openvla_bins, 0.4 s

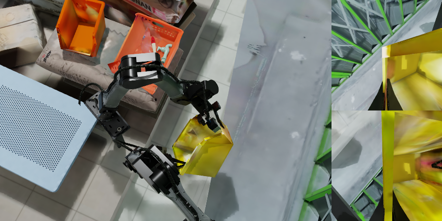R 73 223 1395, 88 -5 48, 25 -80 -55, 9. L 220 65 1351, 65 70 28, -76 59 27, 5. Camera 1429, 0 -36 -93

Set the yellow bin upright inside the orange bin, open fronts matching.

127 126 127 129 128 126 152 128 129 129 128 127 129 0
